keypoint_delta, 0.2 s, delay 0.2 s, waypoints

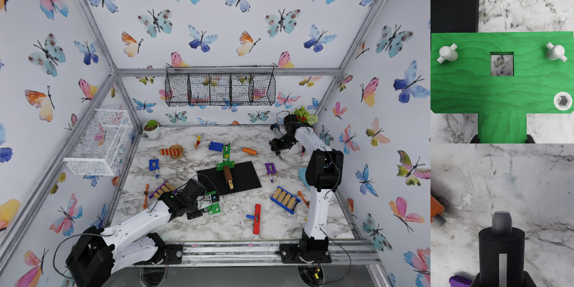R 335 808 620, -21 94 27, 93 11 36, 28. L -66 808 296, 32 89 31, 25 24 -94, 32. Camera 881, 0 78 63, 100 0 0

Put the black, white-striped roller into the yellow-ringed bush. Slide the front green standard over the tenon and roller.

R461488480476472537424475515 L523489509448500542473510482
